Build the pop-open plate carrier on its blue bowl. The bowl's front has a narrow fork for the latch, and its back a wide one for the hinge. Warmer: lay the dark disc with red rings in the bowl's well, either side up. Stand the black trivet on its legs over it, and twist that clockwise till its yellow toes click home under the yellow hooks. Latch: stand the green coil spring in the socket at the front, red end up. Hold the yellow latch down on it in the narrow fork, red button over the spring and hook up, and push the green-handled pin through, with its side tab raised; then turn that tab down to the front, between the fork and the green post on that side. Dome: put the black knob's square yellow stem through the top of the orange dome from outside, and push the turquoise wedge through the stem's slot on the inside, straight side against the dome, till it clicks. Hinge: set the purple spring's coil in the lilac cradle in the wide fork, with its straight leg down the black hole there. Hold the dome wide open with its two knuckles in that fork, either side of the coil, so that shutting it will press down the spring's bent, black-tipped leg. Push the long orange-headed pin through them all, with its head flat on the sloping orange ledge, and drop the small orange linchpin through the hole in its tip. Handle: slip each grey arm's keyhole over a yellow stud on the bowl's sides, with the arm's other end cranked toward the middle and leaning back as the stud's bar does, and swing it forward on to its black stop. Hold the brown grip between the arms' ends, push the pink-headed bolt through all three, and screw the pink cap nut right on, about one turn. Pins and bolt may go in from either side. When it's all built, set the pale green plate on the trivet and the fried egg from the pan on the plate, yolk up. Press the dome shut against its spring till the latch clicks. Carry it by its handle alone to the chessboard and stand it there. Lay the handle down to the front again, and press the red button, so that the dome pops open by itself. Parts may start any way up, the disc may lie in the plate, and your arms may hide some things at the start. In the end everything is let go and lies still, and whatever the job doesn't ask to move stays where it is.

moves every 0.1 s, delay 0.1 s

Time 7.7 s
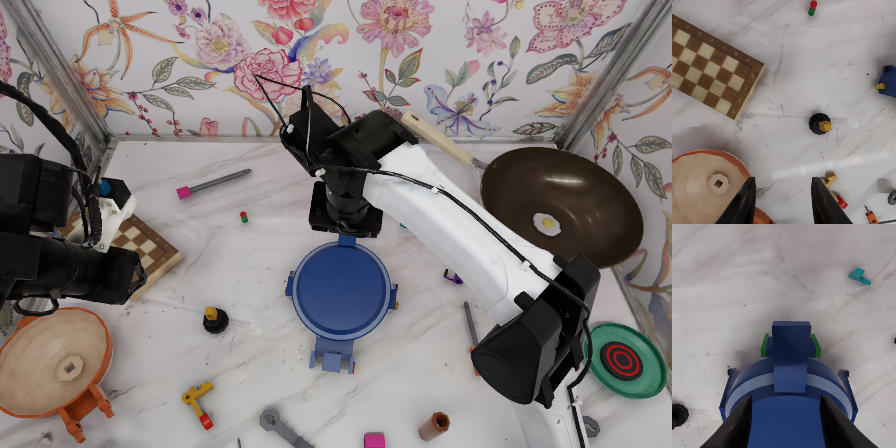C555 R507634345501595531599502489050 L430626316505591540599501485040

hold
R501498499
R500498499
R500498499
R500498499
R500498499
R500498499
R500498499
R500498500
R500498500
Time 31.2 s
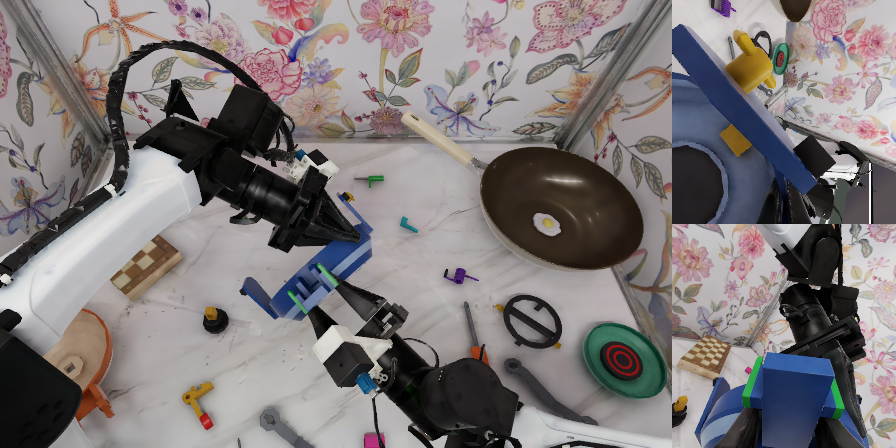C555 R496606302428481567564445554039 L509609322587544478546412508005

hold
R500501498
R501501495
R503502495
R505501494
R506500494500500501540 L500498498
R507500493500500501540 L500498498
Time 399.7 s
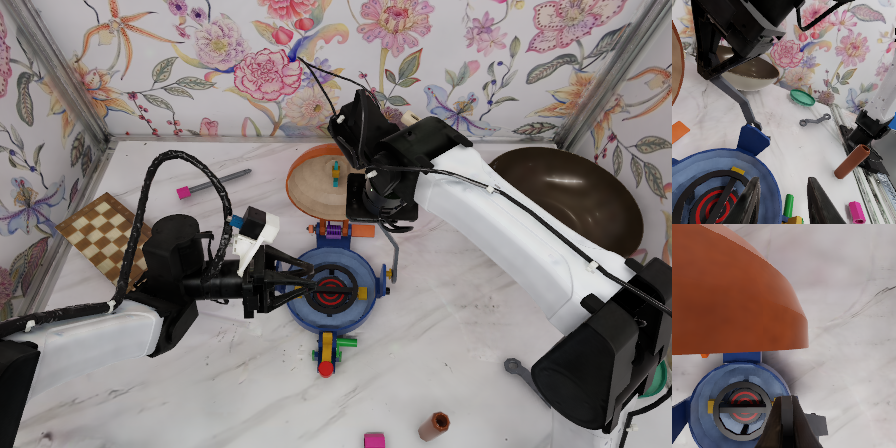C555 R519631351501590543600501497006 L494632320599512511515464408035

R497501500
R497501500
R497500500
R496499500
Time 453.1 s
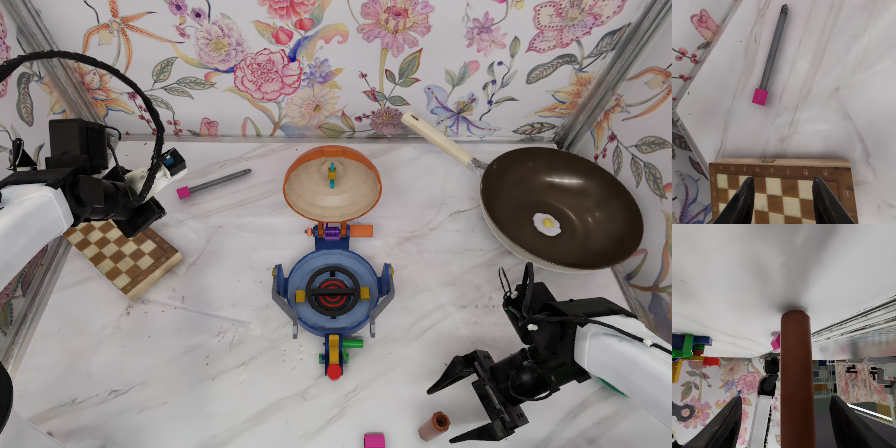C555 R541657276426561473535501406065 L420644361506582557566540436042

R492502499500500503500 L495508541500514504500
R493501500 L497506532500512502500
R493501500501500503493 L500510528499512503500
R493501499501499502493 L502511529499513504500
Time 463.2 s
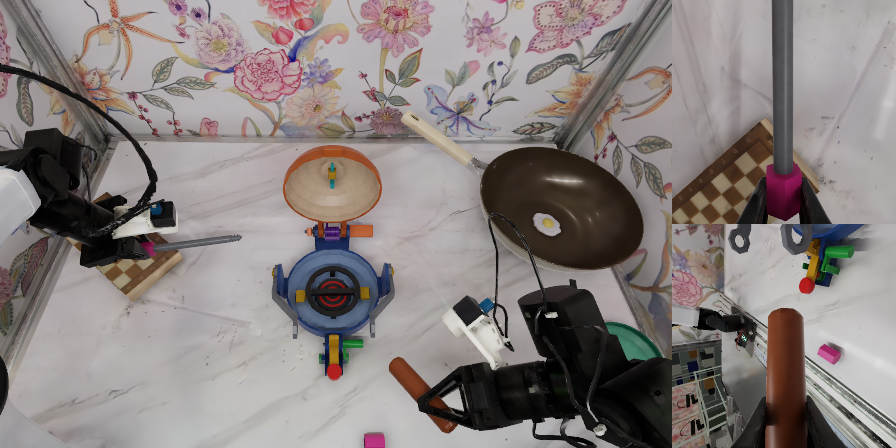C555 R531636278421561500558576530026 L423646336528594521519516403022

R497493510548470500490 L512476467503508495490
R497494510550468500490 L514476465503508495490
R497494510552466500490 L517479464503509495490
R497493510548470500490 L516481466503508495490
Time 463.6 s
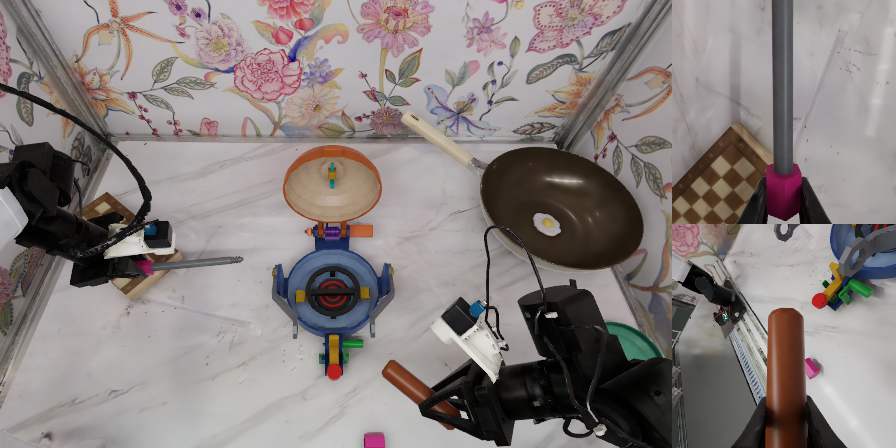C555 R531635278421561500545558568026 L425644326531594517513513402022

R497493510550468500490 L519482465503508495490
R497493510553466500490 L522483465503509495490
R496493510548469501490 L520485468502508495490
R496492509552466501490 L525487468503506495490
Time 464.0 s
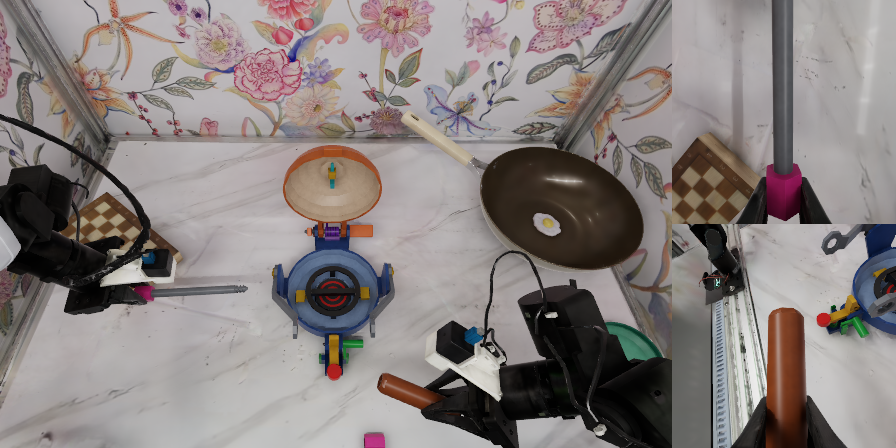C555 R530635278422562500519524595026 L429644315533594512507510401022

R496493509557462500490 L528490468504503495490
R496493509546470501490 L523490476505502496490
R489482514541483501490 L522489485506500496490
R482472519536495501490 L522491492506499496490
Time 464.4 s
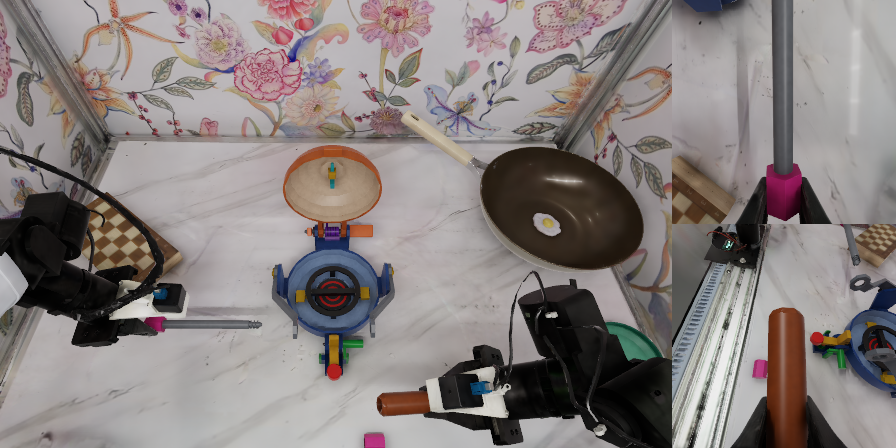C555 R529635277422562501487482597026 L436645304534593509502509400022

R475465525536503502490 L522494493505499496490
R472461533536510503490 L520492496506499496490
R470465541534515503490 L512489502506497496490
R469469546532518503490 L507487505506497496490
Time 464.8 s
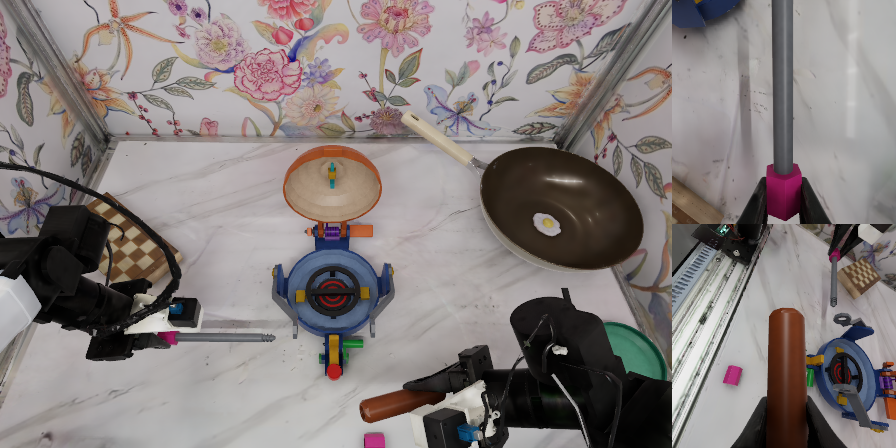C555 R523629278422561514480456588026 L441647300535593507501507400022

R468474550532520504490 L505487505506498496490
R467478551533520505490 L505486505506499497490
R469484549533520505490 L505487504506500497490
R473492546532520505490 L505487504506500497490
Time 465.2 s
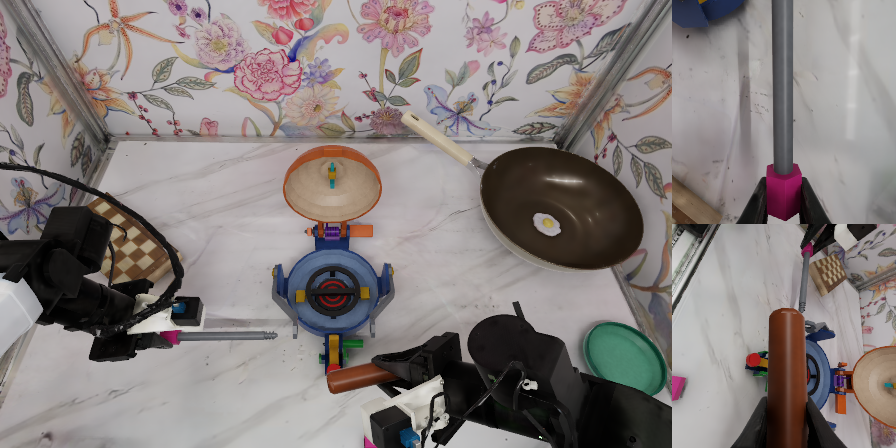C555 R513628286427559536485435575026 L442647300535593508503507400022

R482490537526516506490 L504487504506500497490
R487489533525515506490 L503490504504500497490
R489483529525513508490 L502493504503500498490
R487487525524512507490 L501496504
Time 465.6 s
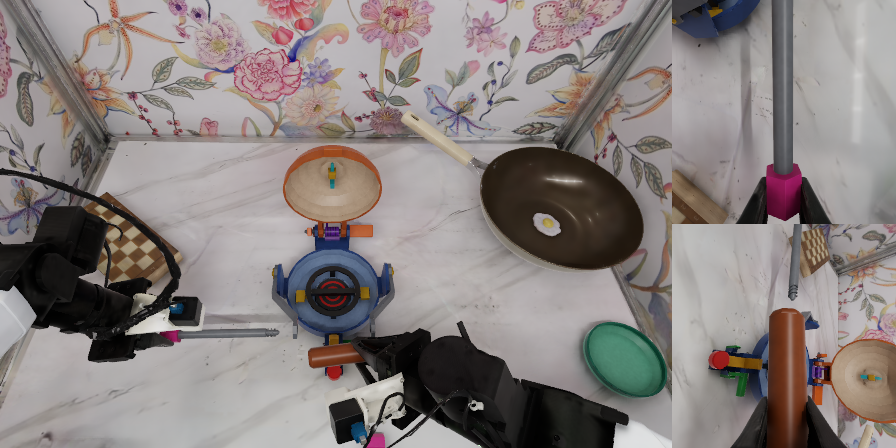C555 R508633293435553554488422562025 L443645300537592512504511401022

R491488520518510507490 L501497503
R494485518514508508490 L500498502
R495482517510506510490 L499499501
R495486515508505510490
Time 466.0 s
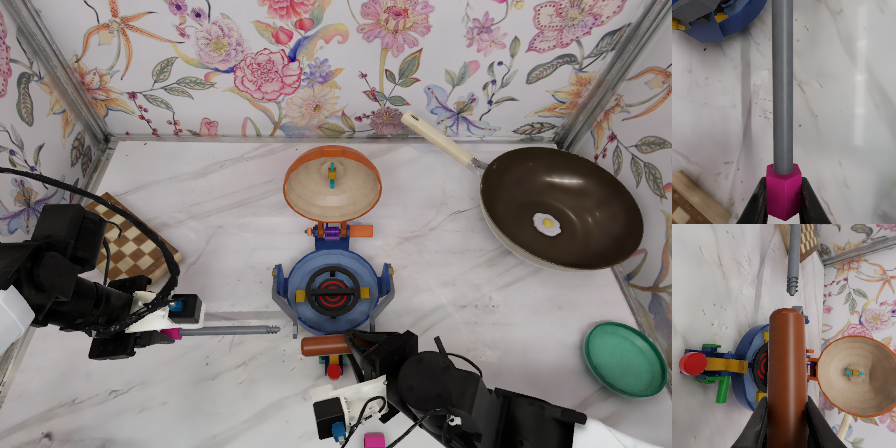C555 R505635297439546564490415552025 L443644301538592513504512401022

R496491513506504508490
R497492512506504508490
R497491511506504508490
R497492511506503508490
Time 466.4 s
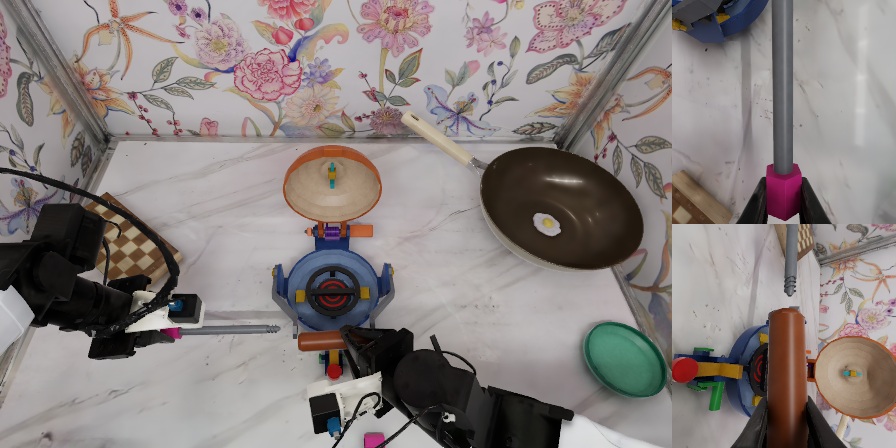C555 R504637298439545565491414551025 L443644301538592513504513401022

R497491510505503508490
R498489509505503508490
R497486507505503508490
R498486506505503508490
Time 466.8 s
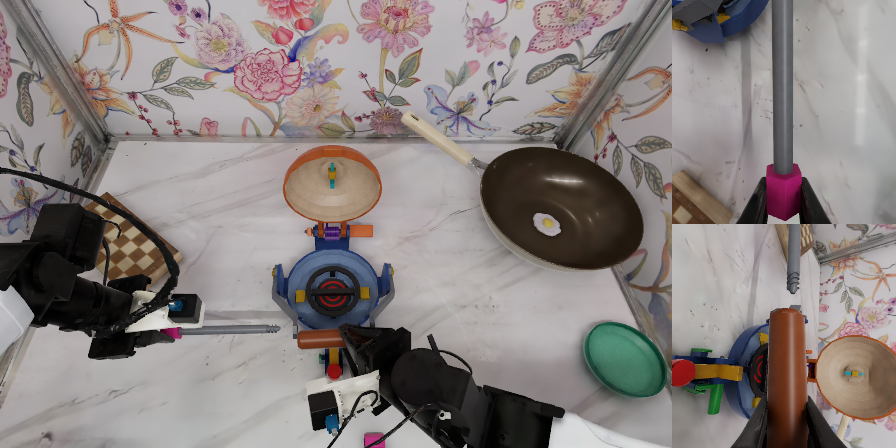C555 R504638299440545566491414550025 L443644301538592513504513401022

R499487506504503507490
R499488506504503507490
R499488506504502507490
R498489505504502506490
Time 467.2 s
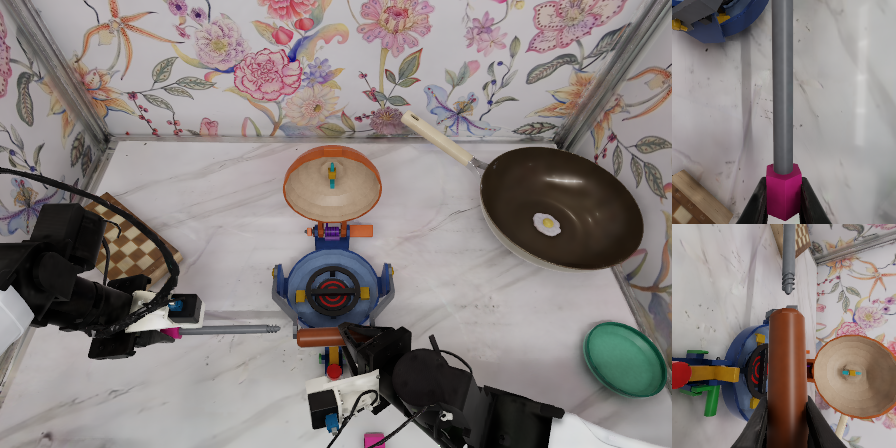C555 R504637300439542567494413549025 L443644301538592513504513401022

R498490504503501505490
R498491502502501504490
R499496501
hold
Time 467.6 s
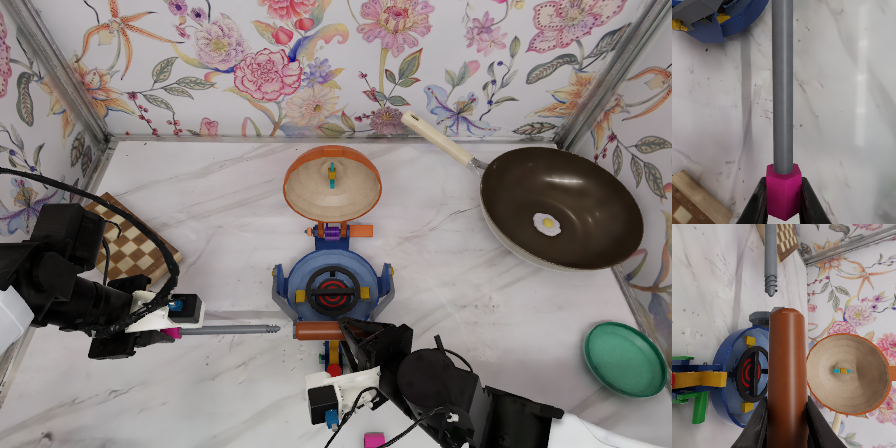C555 R503635301438538569498412547025 L443644301538592513504513401022

hold
hold
hold
R499501500500499500490 L498502502498497505490
R498500500501499502490 L496503503497495509490
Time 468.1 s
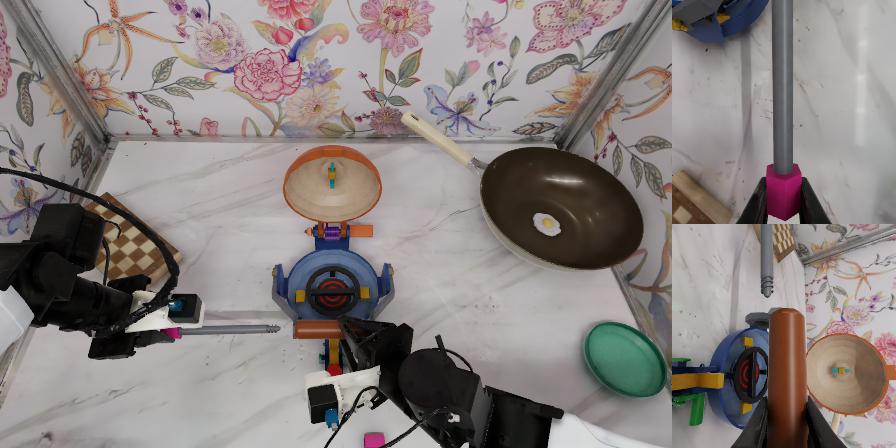C555 R503635301438537569499412547025 L443644301537592513504513401022

R498501501 L500502504498496507490
R497503501 L504499505499498503490
R497504502 L505498505
R497505502 L504498505
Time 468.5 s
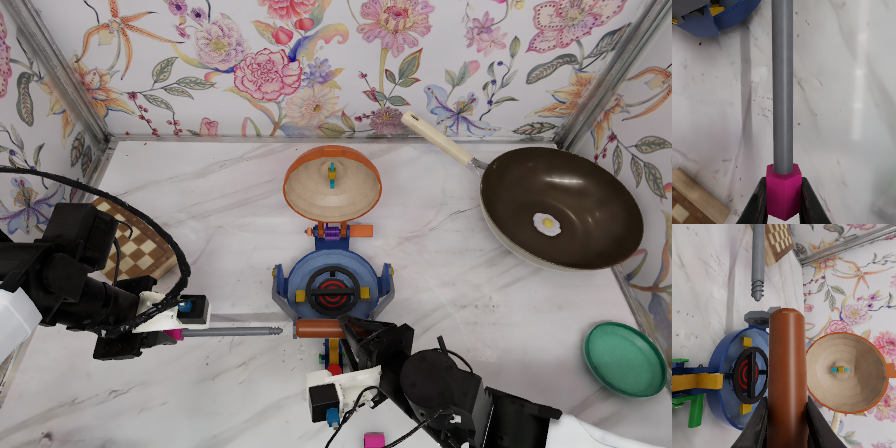C555 R503635302438536570500411546025 L444644301533594512504511401022

R497505502 L504499504500500501490
R497505502 L503499504
R497506501 L502499504
R497506501 L502499504
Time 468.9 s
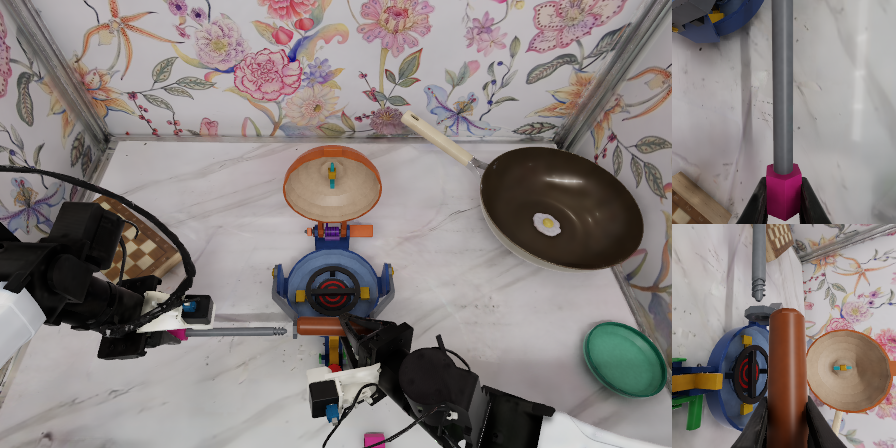C555 R504637303439536571501411546025 L445644301534593512503511401022

R497507501 L501499504
R497508501 L500499504
R497507501 L499499504
R496506501 L499499504
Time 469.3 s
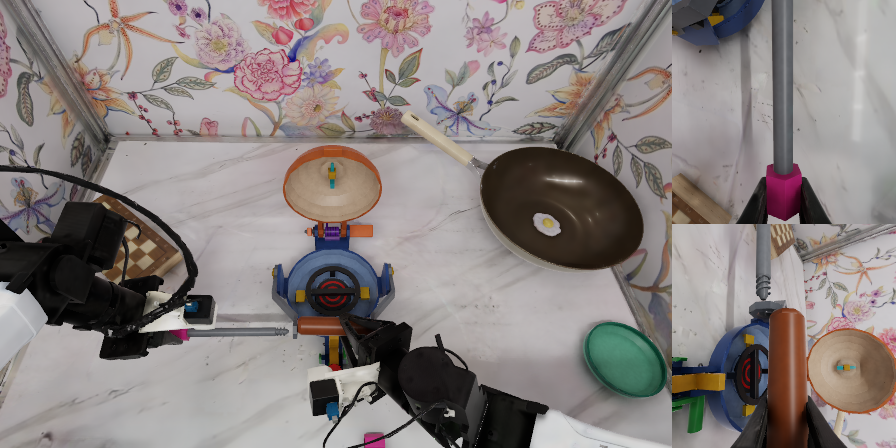C555 R504639304439536571501411546026 L446644301534593512504511401022

R497506501 L499499504
R497507501 L500500503
R498508500499497498490
R499508500499498498490
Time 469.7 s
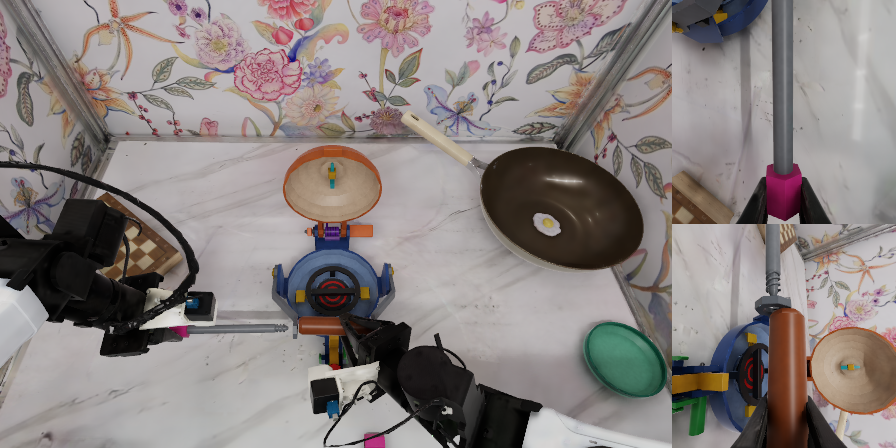C555 R504641305439536571501411546026 L446644302533594512504512401022

R499507499499498498490
R498506499499498498490
R498505499499498498490
R498504499
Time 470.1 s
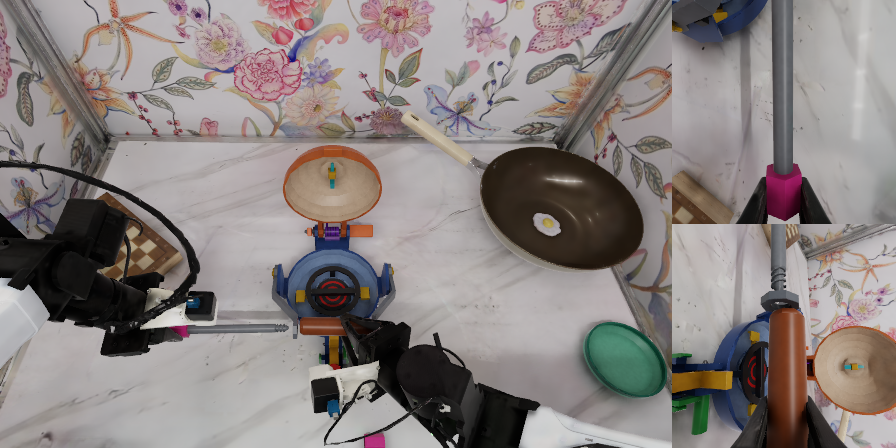C555 R504642305439537570500412547026 L446644302532594512504511401022

R498503498
R498503498
R498503498
R498502499
R499502499
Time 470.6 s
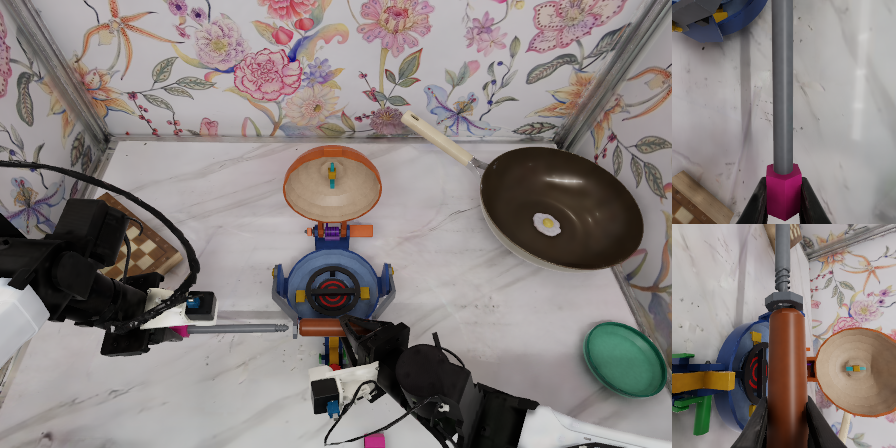C555 R504643305439538569499412547026 L446644302532594512504511401022

hold
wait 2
R500499500 L501499499
R500498500 L501499498
L502499498
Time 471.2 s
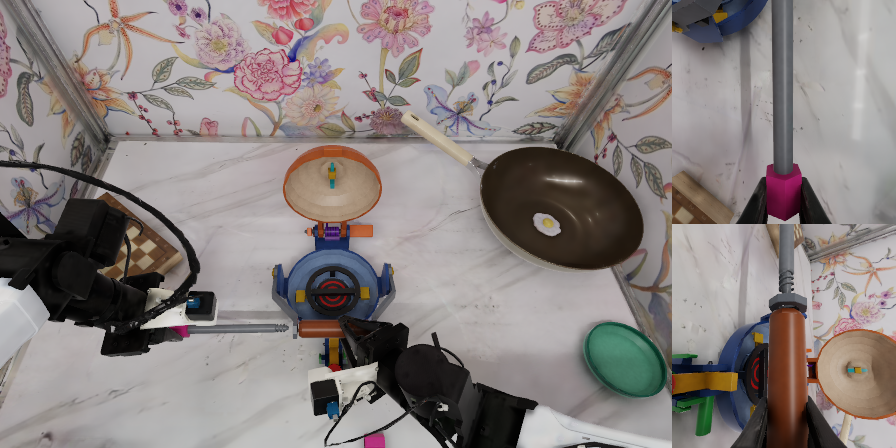C555 R504643305439538569498412547026 L446644302532594512504511401022

R500498500 L503498498
R500497500 L503498498
R500497500 L501498498
R499496500 L500498499
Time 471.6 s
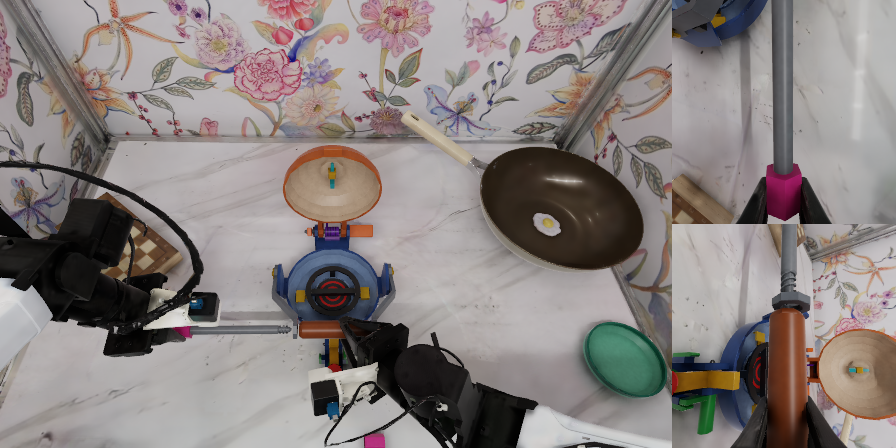C555 R504644304439539569498412547026 L447644302533594512503511401022

R499496501 L499499499
R499496501 L499499499
R499495501 L499499499
R499495501 L499499499
R499496501 L499499499
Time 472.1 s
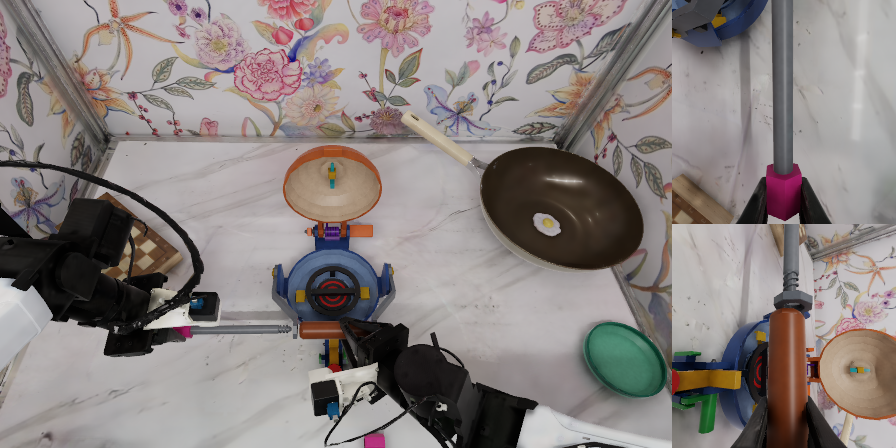C555 R504644304439539569497412548026 L447644302533594512504511401022

R499498500
R500499500
hold
hold
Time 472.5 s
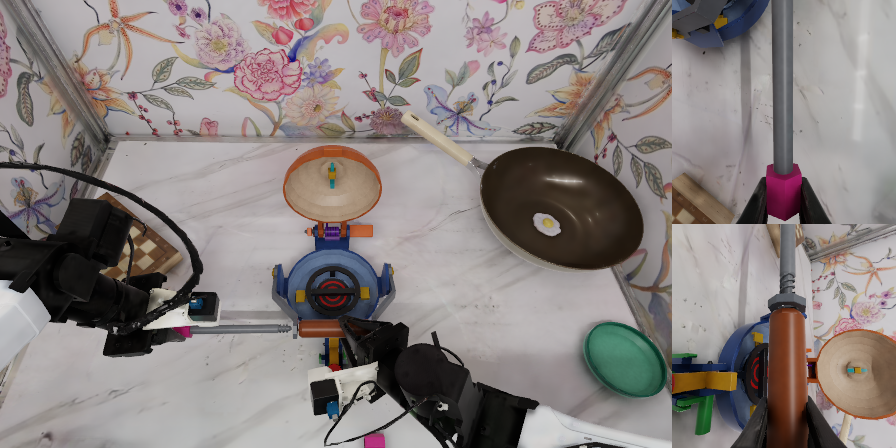C555 R504643305439538569498412547026 L447643302533594512504512401022

hold
L501500499
L502500499
L502500500
L503500500
L504500500
L504500500
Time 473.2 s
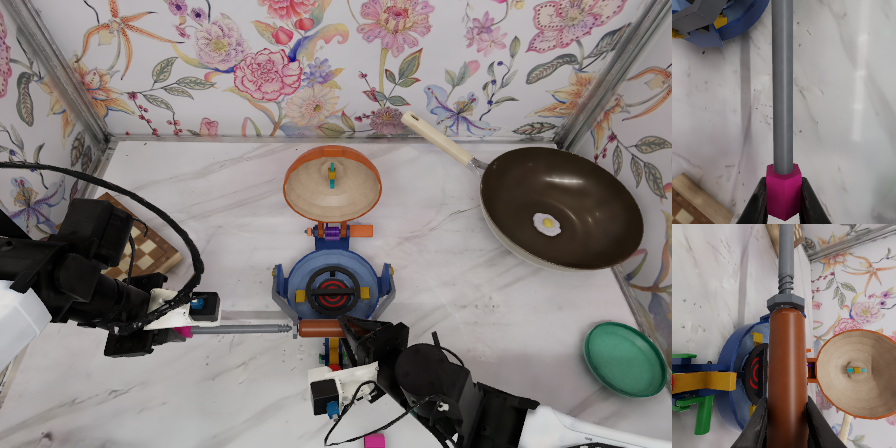C555 R504643305439538569498412547026 L447643302532594512504511401022

L504500501
L504500502
L504500502
L505500502
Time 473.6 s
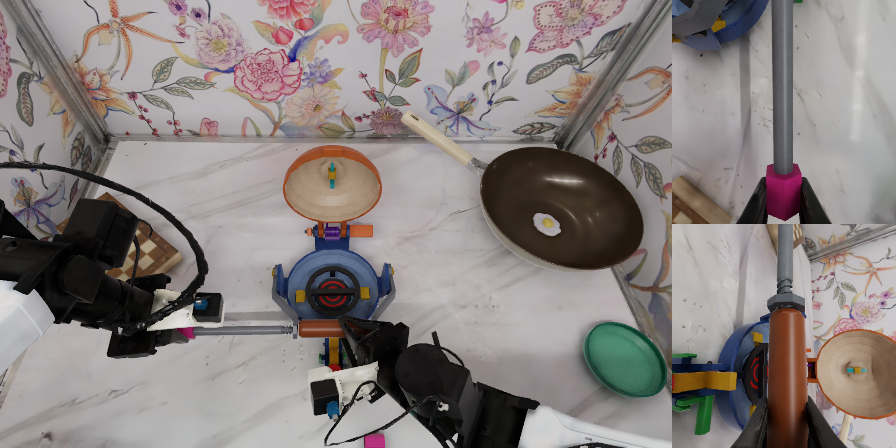C555 R504643305439538569498412547026 L448644301532594511504511401022

L505500503
L505500503
L504500503
L505500503
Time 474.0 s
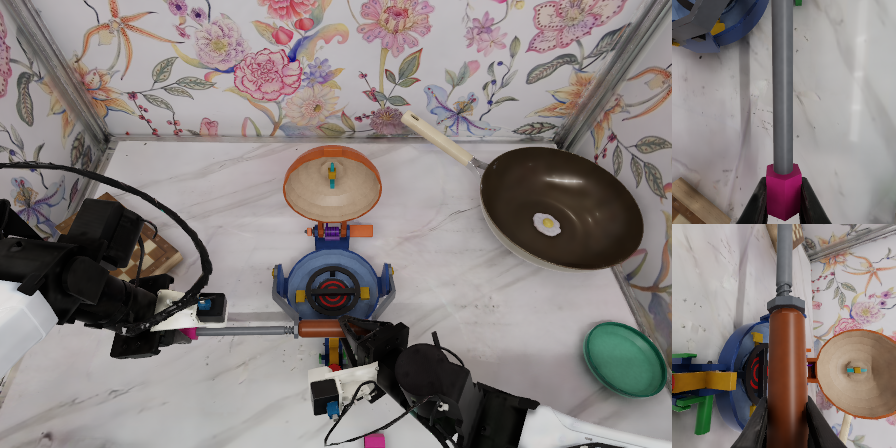C555 R504643305439538569498412547026 L449644301532594511505510401022

L506500504
L507500504
L508500504502500499490
L509501504
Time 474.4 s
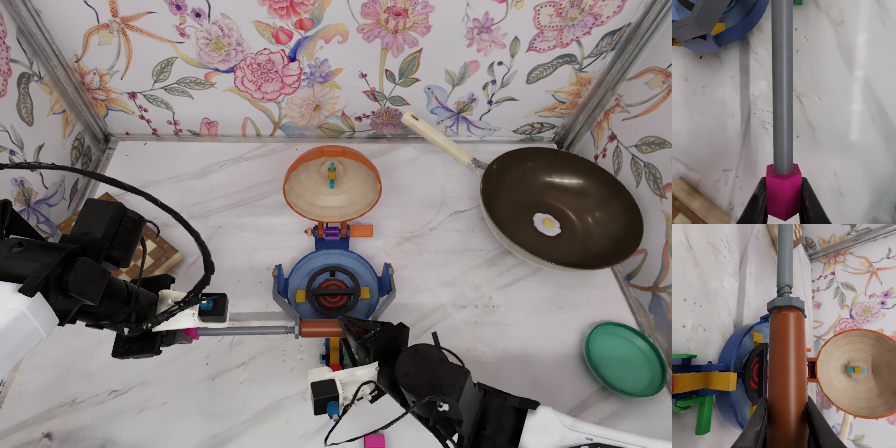C555 R504643305439538569498412547026 L450643301531594512505511401022

L510501504
L512501505
L513501505
L510502504
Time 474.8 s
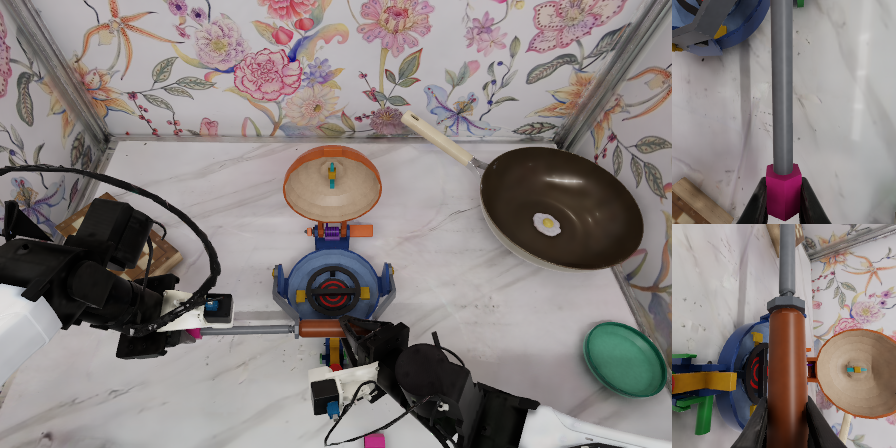C555 R504643305439538569498412547026 L451643301530594513505512401022

L509502503
L509502502500502498490
L508502502
L507502502
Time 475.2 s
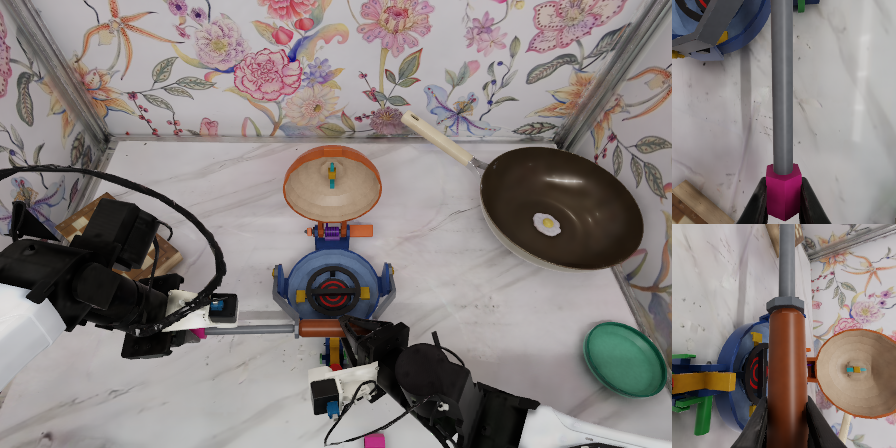C555 R504643305439538569498412547026 L453643301530594513505512401022

L506503501
L505503501
L505503501
L505503501
L505503501
L504502501
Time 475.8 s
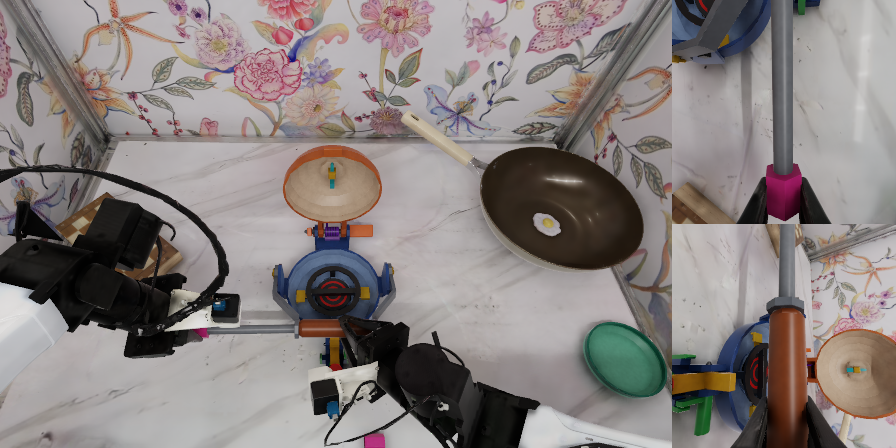C555 R504642305439538569498412547026 L453643302531594513504513401022

L502502500
hold
hold
hold
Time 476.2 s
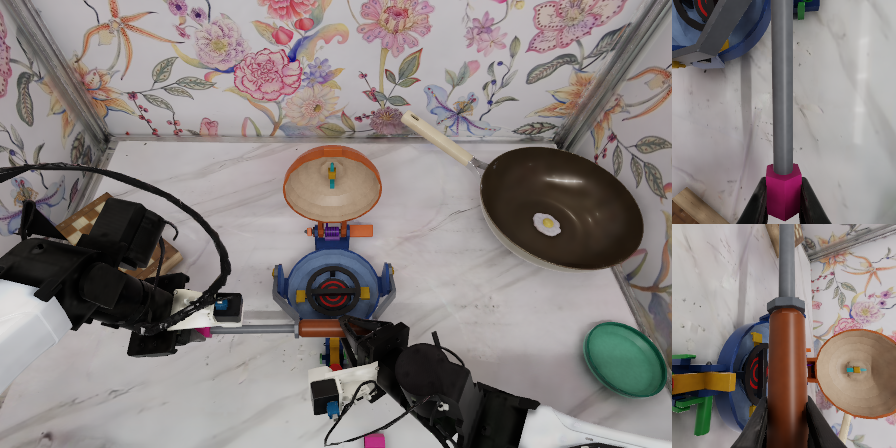C555 R504642305439538569498412547026 L454644302532594513504512401022

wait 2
L502500501500498500490
L504500502500497500490
L506500503500496500490
L508500504500496500490
L510500504500495500490
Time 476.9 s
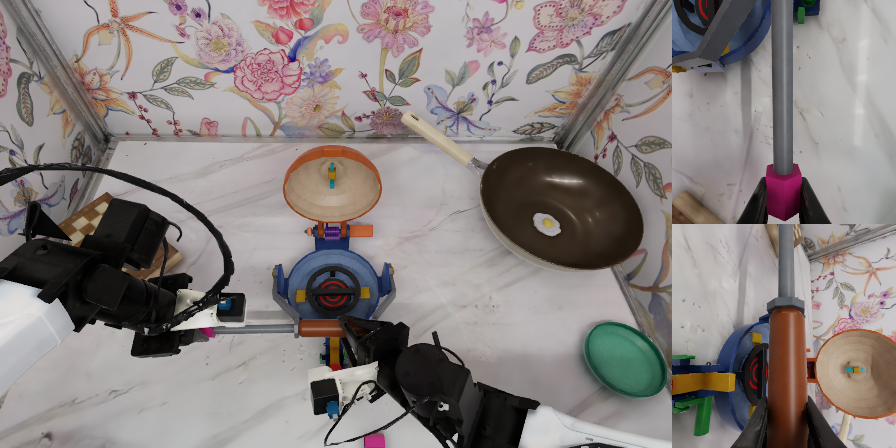C555 R504642305439538569498412547026 L456644302533594513504512401022

L512500505500495501490
L513499505501495501490
L513499506501496501490
R500501500 L513498506501496501490
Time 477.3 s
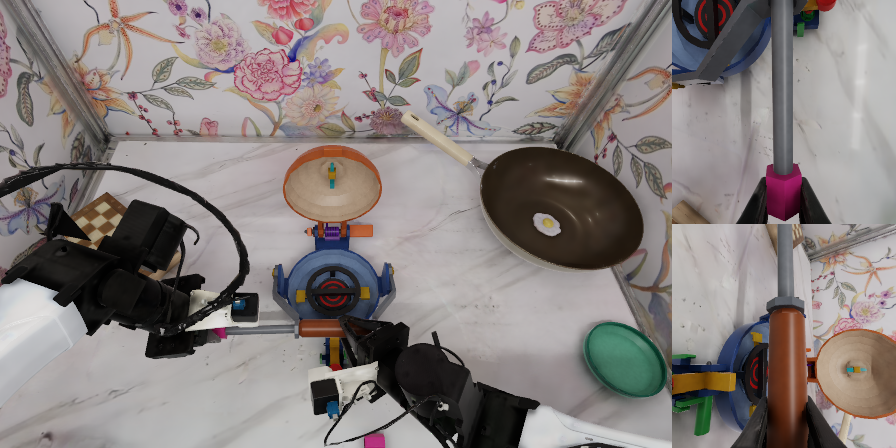C555 R504643305439538569498412547026 L460644302533594512505511401022

L517498506501496500490
L522497506501497498490
L526496507501498496490
L530495507501498494490
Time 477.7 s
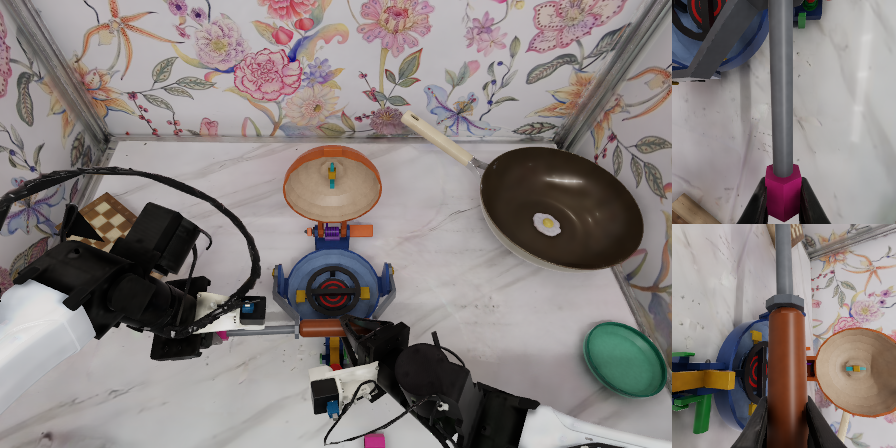C555 R504643305440538570498412547025 L460645301526596513506512401022

L534495507501499493490
R498501499 L538494507501500491490
R498501498 L540494508501502489490
R497501497 L539494508502503488490
